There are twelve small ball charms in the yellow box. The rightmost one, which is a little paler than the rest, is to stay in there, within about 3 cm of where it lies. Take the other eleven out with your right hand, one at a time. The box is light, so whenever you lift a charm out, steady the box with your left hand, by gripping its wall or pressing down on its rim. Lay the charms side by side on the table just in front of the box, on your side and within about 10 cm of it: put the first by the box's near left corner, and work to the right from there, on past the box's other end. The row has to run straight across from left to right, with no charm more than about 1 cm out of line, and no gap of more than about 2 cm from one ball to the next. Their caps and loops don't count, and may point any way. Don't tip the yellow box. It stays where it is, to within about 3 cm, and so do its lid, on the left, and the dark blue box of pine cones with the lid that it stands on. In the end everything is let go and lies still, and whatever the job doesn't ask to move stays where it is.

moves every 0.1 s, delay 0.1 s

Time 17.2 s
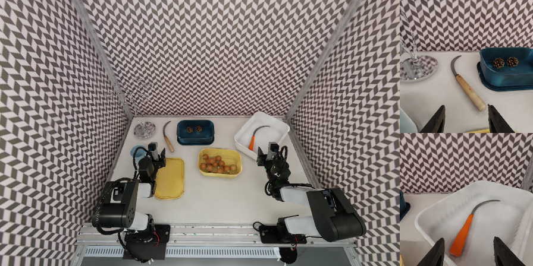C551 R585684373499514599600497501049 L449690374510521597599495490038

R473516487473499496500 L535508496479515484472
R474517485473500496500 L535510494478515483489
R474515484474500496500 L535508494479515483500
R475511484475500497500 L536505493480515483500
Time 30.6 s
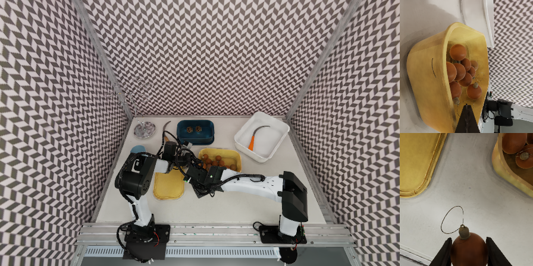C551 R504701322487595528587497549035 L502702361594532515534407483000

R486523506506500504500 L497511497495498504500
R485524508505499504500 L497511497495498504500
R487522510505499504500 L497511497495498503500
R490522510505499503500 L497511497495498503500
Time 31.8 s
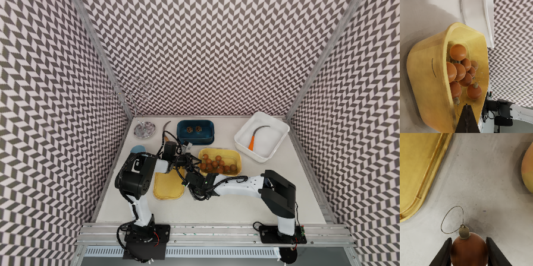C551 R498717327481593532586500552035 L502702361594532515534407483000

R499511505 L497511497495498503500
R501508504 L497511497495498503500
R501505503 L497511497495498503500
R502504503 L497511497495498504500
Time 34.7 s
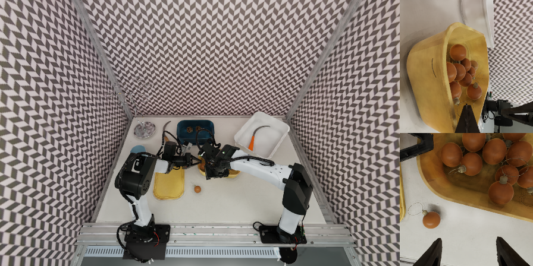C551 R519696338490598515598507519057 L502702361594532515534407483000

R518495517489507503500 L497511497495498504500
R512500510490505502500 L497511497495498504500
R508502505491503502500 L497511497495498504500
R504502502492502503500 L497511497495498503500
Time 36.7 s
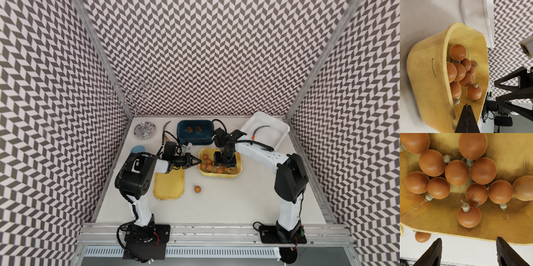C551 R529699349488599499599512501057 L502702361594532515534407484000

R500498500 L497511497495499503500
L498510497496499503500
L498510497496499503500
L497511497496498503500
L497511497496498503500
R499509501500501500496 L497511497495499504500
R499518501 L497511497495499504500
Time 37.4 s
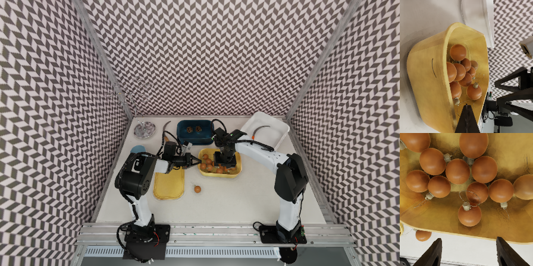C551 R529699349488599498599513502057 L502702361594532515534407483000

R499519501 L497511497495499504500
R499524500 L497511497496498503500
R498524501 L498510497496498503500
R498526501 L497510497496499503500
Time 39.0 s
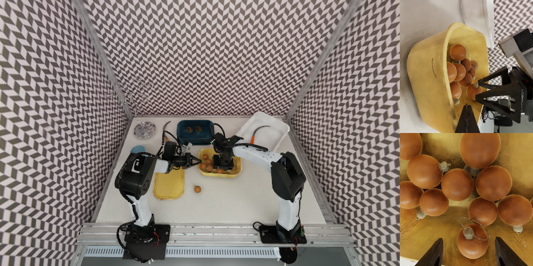C551 R527709351485599501599514502054 L502702362594532515534407484000

R502513496498501498500 L497511497496499503500
R500508498 L498511497496499503500
R499503498 L498510497496499503500
L498510497496499503500
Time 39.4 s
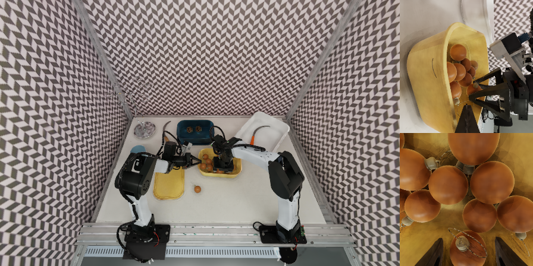C551 R528713350487599499599513501054 L502702362594532515534407484000

L497511497496499504500
L497510497496498503500
L497510497496499503500
L497510497496499503500
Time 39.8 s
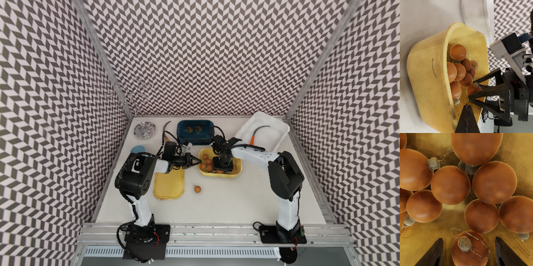C551 R527713350487599499599513501054 L502702362594532515534407484000

L498511497495499504500
R501499500500500499495 L498510497496499503500
R500499500500500499495 L497511497496499503500
R500499500500500500491 L497511497496499503500
R501499500500500500491 L498510497496499503500
R501499500500500500491 L498510497496499503500
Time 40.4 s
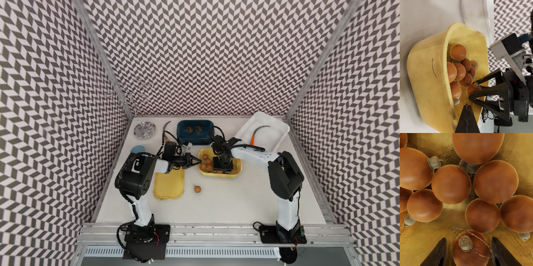C551 R527713350487599499599513501045 L502702362594532515534407484000

R501499500500500500491 L497510497496498503500
R501499500500500500491 L497510497496499503500
R501499500500500500491 L497511497496499504500
R501499500500500500491 L497511497495499504500
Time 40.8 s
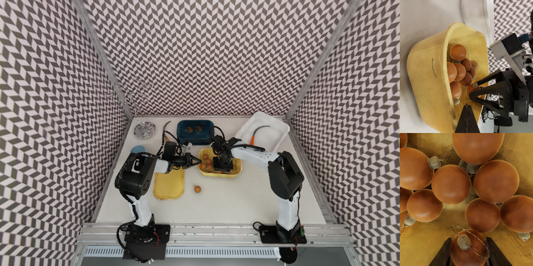C551 R527713350487599499599513501036 L502702362594532515534407484000

R501499500500500500495 L498510497496499503500
R501499500500500500495 L498510497496499503500
R503486500500500500495 L497510497496499503500
R504472500500500500506 L497510497496499503500
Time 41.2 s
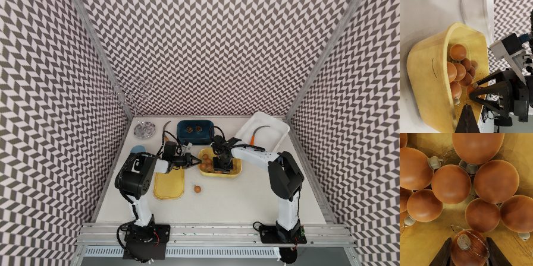C551 R527713350487599499599513501035 L502702362594532515534407484000

R504454498500498500500 L498510497496499503500
R503440496502496501500 L498510497496499503500
R500443492503489501500 L497511497496499503500
R499452487504482501500 L497510497496499503500
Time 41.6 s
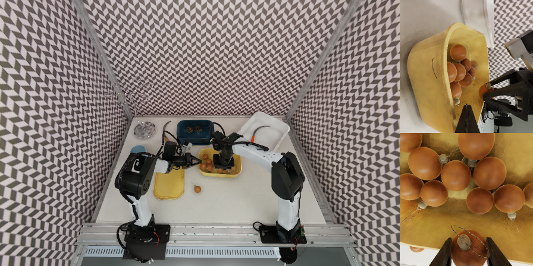C551 R528703349488599498599512502035 L502702362594532515534407484000

R495466481504476499500 L498510497496499503500
R492474478505473499500 L498510497496499503500
R488478479506472499500 L498510497496499503500
R486478481508472501500 L498510497496499503500
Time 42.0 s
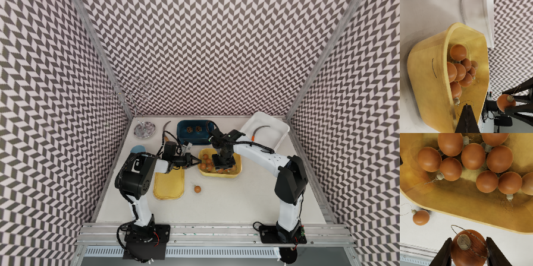C551 R526695343490599496597511523035 L502702362594532515534407484000

R484481482508472502500 L497510497496499503500
R483484483508472502500 L497510497496499503500
R483489483508472502500 L498510497496499503500
R483494483508472502500 L498510497496499503500
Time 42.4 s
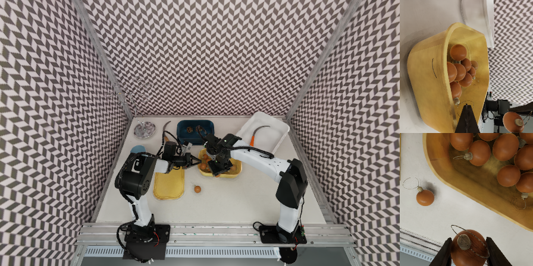C551 R521693336491600498587509548035 L502702362594532515534407484000

R484500485508472502500 L497510497496499503500
R484505487508472502500 L498510497496499503500
R484509491508472503500 L498510497496499503500
R484512494508472503500 L498510497496499503500
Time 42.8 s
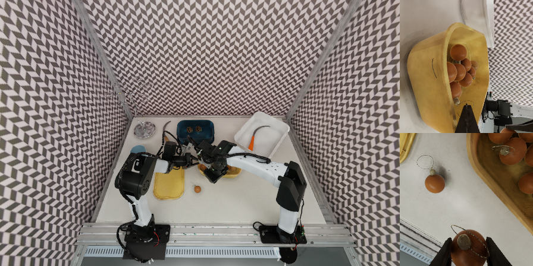C551 R518695331492600498573507568035 L502702362594532515534407484000

R485515497508472504500 L498510497496499503500
R485518499508472504500 L497510497496499503500
R485523501508473504500 L497510497496499503500
R484527503508475504500 L498510497496499503500
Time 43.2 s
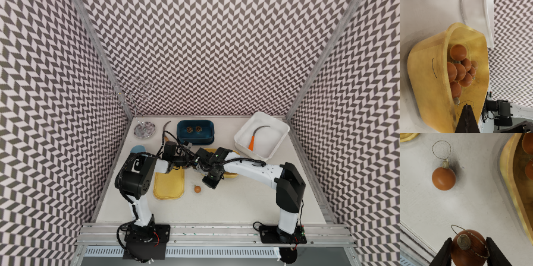C551 R515702327492600500551504586035 L502702362594532515534407484000

R484529505506482504500 L498510497496499503500
R485529506505488503500 L498510497496499503500
R486527506504493503500 L497510497496499503500
R488524505503496503500 L498510497496499503500
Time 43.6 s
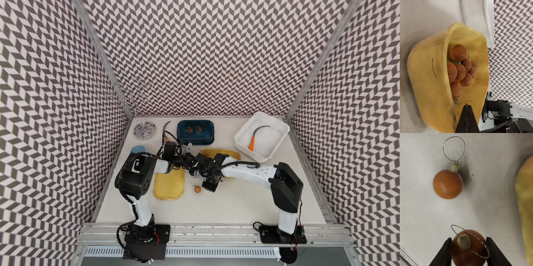C551 R513710328491600503536501593035 L502702362594532515534407484000

R490516504502497503500 L498510497496499503500
R491513504502498502500 L498510497496499503500
R492512503502498502500 L497510497496499503500
R493514502 L498510497496499503500
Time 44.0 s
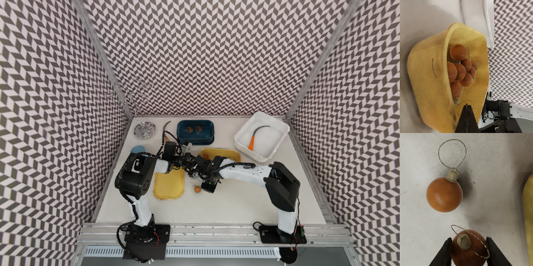C551 R512714328490599504535500594035 L502702362594532515534407484000

R495515501 L498510497496499503500
R494515501 L498510497496499503500
R494514501 L498510497496499503500
R494511501 L498510497496499503500
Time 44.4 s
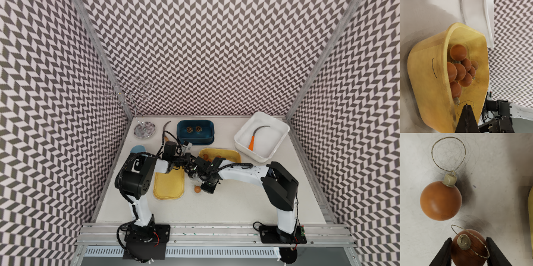C551 R511717329489599504535500594035 L502702362594532515534407484000

R495508501 L498510497496499503500
R495506501 L497510497496499503500
R496505500 L498510497496499503500
R496505500 L498510497496499503500
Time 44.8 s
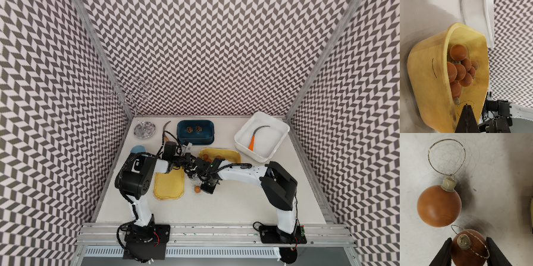C551 R511719329489599504535500594035 L502702362594532515534407484000

R496505500 L498510497496499503500
R497505500 L498510497496499503500
R499503500 L498510497496499503500
L497510497496499503500
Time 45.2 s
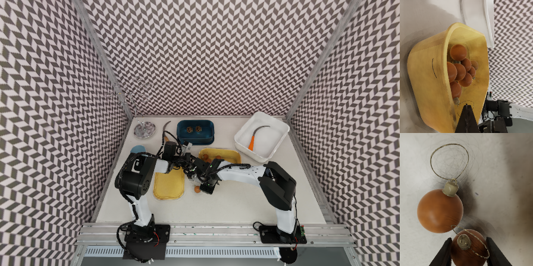C551 R510720329489599505534500594035 L502702362594532515534407484000

L498510497496499503500
L498510497496499503500
L498510497496499503500
L498510497496499503500
L498510497496499503500
R500500500500500500523 L497510497496499503500
R500500500500500500523 L498510497496499503500
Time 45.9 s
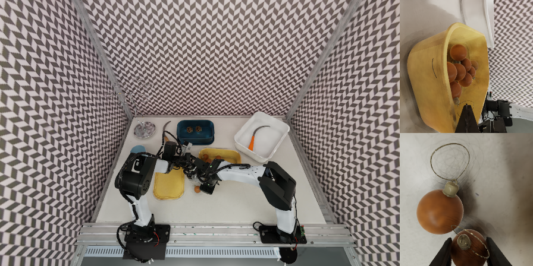C551 R510720329489599505533500594039 L502702362594532515534407484000

R502485499500500500515 L498510497496499503500
R503470499 L498510497496499503500
R507451500500503501500 L498510497496499503500
R507432503501506503500 L497510497496499503500
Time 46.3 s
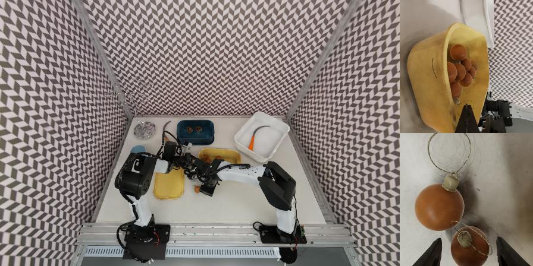C551 R511719328491600503533500594057 L502702362594532515534407484000

R509429511502514505500 L498510497496499503500
R514438516502522505500 L497510497496499503500
R521456522500527504500 L497510497496499503500
R526467528499530503500 L498510497496499503500
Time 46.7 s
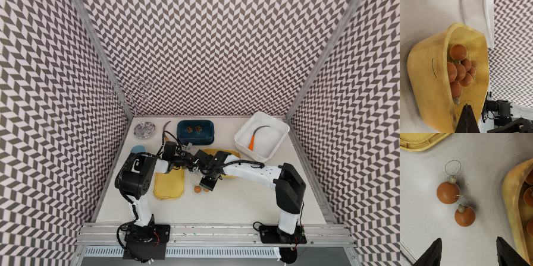C551 R512702330486599507542500591057 L502702362594532515534407484000

R525472533500531504500 L498510497496499503500
R522472536502531506500 L498510497496499503500
R520475537503531507500 L498510497496499503500
R519477539503531508500 L498510497496499503500
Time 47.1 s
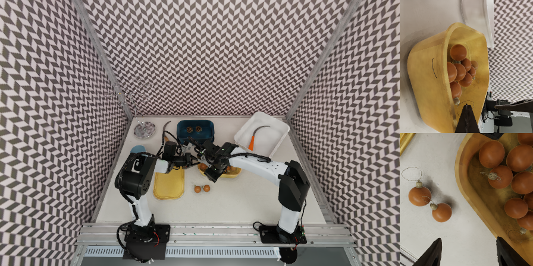C551 R519699339488599509566501575057 L502702362594532515534407484000

R518479541504531508500 L498510497496499503500
R516480543505531509500 L498510497496499503500
R515483544505531509500 L497510497496499503500
R514486544505531509500 L498510497496499503500
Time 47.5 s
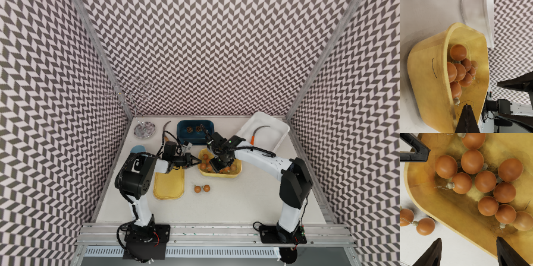C551 R526698350487598513584503554057 L502702362594532515534407484000

R508488534504523507500 L498510497496499503500
R506493532504521506500 L498510497496499503500
R506498530503520505500 L497510497496499503500
R506499530503520505500 L498510497496499503500
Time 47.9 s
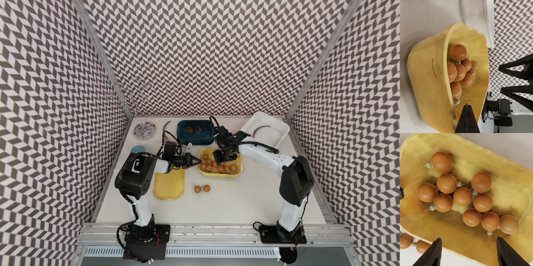C551 R529697358486597519594507534057 L502702362594532515534407484000

R505496526503516504500 L498510497496499503500
R504496524504515504500 L498510497496499503500
R501497520504513504500 L498510497496499503500
R501499519503513504500 L497510497496499503500
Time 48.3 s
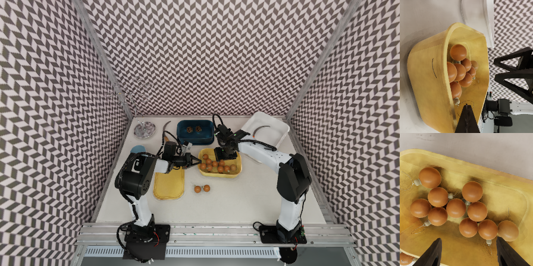C551 R530699363487597521597509521057 L502702362594532515534407484000

R501501517503512503500 L497510497496499503500
R503503517502511502500 L498510497496499503500
R504502517503511502500 L498510497496499503500
R504503516503511502500 L498510497496499503500
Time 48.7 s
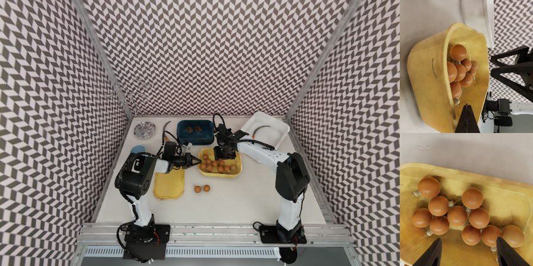C551 R530701365487597522598510514057 L502702362594532515534407484000

R504501514503510502500 L497510497496499503500
R504500512502508502500 L498510497496499503500
R505501509501506501500 L498510497496499503500
R506500508501505500500 L498510497496499503500
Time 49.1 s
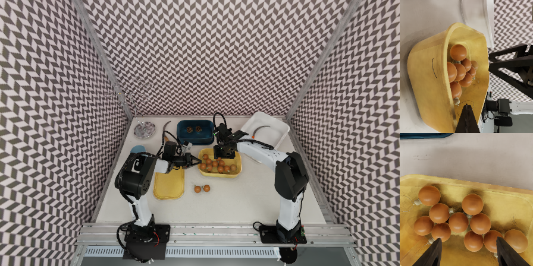C551 R529701367486596525599512509057 L502702362594532515534407484000

R506500507501504500500 L498510497496499503500
R505500507501504500500 L497510497496499503500
R505500506500503500500 L497510497496499503500
R503500504 L498510497496499503500
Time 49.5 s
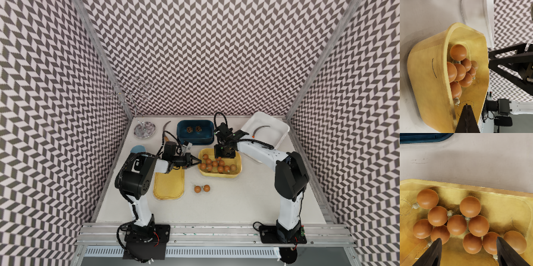C551 R530702368487596525599512506057 L502702362594532515534407484000

R500499502 L498510497496499503500
R499497501 L498510497496499503500
R498496501 L498510497496499503500
R498496501 L498510497496499503500
R499496501 L498510497496499503500
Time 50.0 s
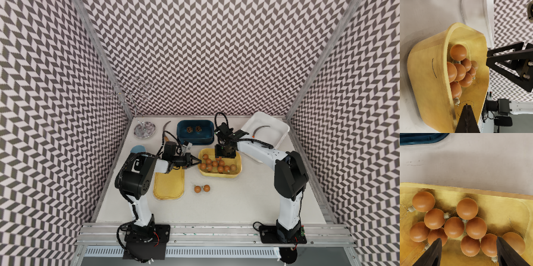C551 R531702369488596525599512505057 L502702362594532515534407484000

R499497500 L498510497496499503500
L498510497496499503500
L498510497496499503500
L498510497496499503500
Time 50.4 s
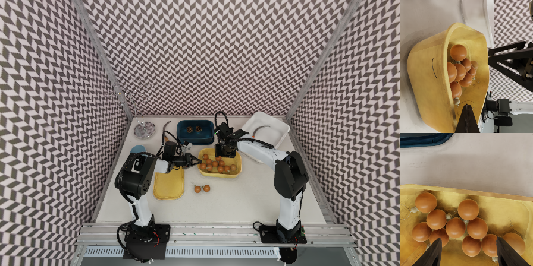C551 R531702369487596526599512505057 L502702362594532515534407484000

L498510497496499503500
L498510497496499503500
R499508503500500500495 L498510497496499503500
R498516505501500500495 L498510497496499503500
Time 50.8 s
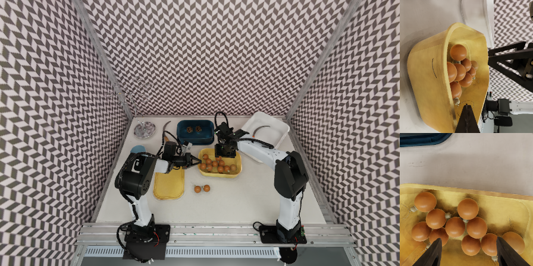C551 R531702369487596525599512505057 L502702362594532515534407484000

R496526508 L498510497496499503500
R495532509 L498510497496499503500
R497532507 L498510497496499503500
R497529505 L498510497496499503500
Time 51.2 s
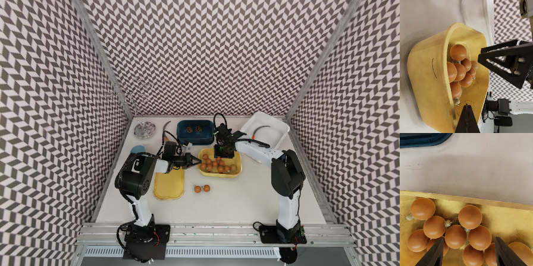C551 R529707371487596526599512505054 L502702362594532515534407484000

R498523505 L498510497496499503500
R498520505 L498510497496499503500
R499519504 L498510497496499503500
R501516502 L498510497496499503500
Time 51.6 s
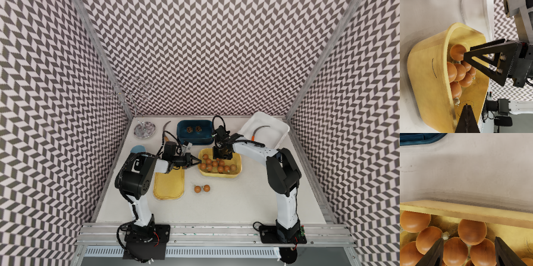C551 R528712373487596526599512505054 L502702362594532515534407484000

R502515501 L498510497496499503500
R502515501 L498510497496499503500
R502517501 L497510497496499503500
R502519501 L498510497496499503500
